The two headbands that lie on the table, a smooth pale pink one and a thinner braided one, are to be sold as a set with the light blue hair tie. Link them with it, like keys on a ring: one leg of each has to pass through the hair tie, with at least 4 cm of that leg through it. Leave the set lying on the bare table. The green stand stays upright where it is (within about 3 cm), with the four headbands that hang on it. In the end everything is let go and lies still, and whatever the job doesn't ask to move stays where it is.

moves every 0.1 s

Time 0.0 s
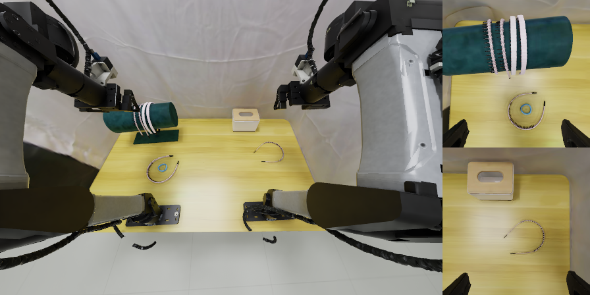C556 R560567337498588548600500503093 L422569333497588547600501505093

R480513496498489500495
R461526491496478500495
R444536487495469499492
R439534486497465499494
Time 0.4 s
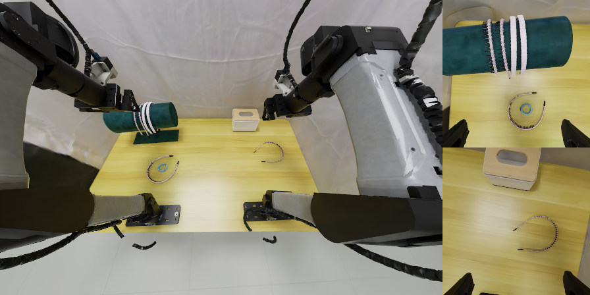C556 R548578334490591539597501524085 L422569333497588547600501505093

R439531487499464499491
R439531488500464500494
R439531489499464500492
R439531489499464500495
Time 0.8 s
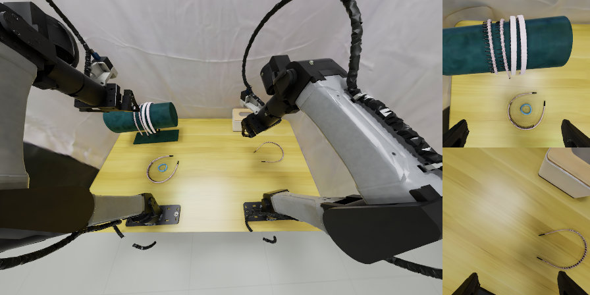C556 R529590329479593529581501559075 L422569333497588547600501505093

R438531488499463499491
R437534487498463498494
R436534485498462497491
R436532484498461497494
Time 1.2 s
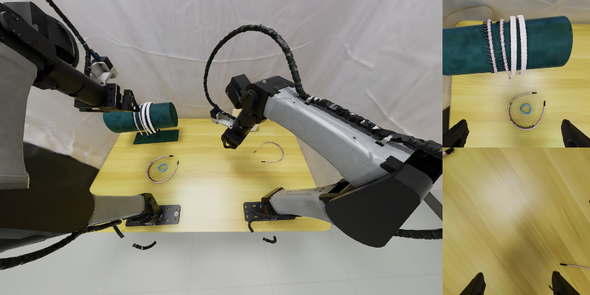C556 R509601324474595516552500586064 L422569333497588547600501505093

R436529482498463498491
R437529480498464498494
R436525478499465498492
R434521477500465498495
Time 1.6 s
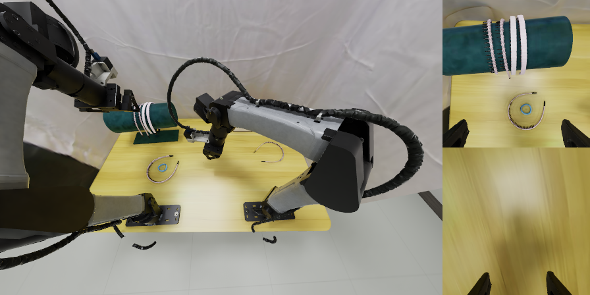C556 R492611318476597503521502598055 L422569333497588547600501505093

R432515477501465499492
R433513476501465498494
R435513474501464497492
R437514472500464496494
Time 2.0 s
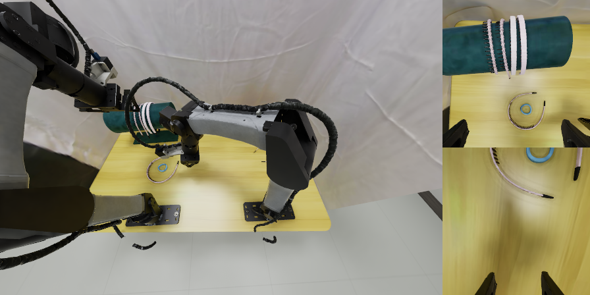C556 R466618310479598496480500598043 L422569333497588547600501505093

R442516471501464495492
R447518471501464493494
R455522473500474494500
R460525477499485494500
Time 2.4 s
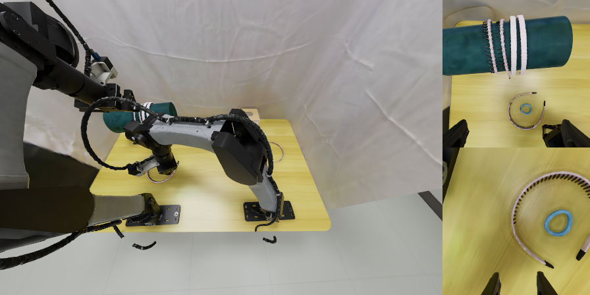C556 R445624302482598492450498586036 L422569333497588547600501505093

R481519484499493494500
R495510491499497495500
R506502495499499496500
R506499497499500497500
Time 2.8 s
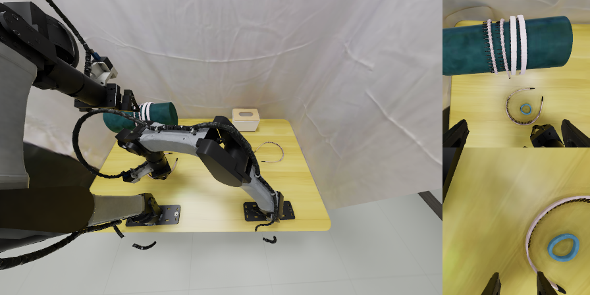C556 R440628300484598491446499584036 L422569333497588547600501505093

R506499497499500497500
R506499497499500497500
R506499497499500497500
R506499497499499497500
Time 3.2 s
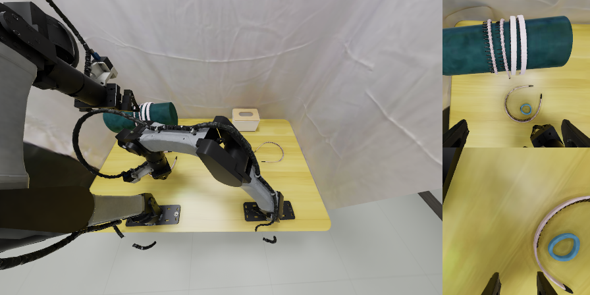C556 R441629300485598491446499584036 L422569333497588547600501505093

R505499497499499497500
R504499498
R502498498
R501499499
